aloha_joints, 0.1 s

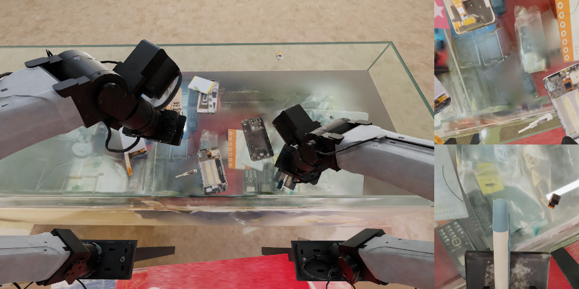R joints 27 83 40 -41 10 56, 221 -218 22, 17 -11 -98, -49 -87 1, 28. L joints -37 88 71 -58 -7 -24, 275 116 143, 30 -6 -95, -21 -98 0, 77. Camera 31 -18 559, 45 2 -89, 0 -100 -2
[-0.652, 1.528, 1.245, -1.005, -0.128, -0.426, 0.81, 0.471, 1.452, 0.706, -0.722, 0.173, 0.971, 0.29]

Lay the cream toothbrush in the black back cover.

[-0.652, 1.528, 1.245, -1.005, -0.128, -0.426, 0.82, 0.472, 1.451, 0.707, -0.728, 0.178, 0.970, 0.30]
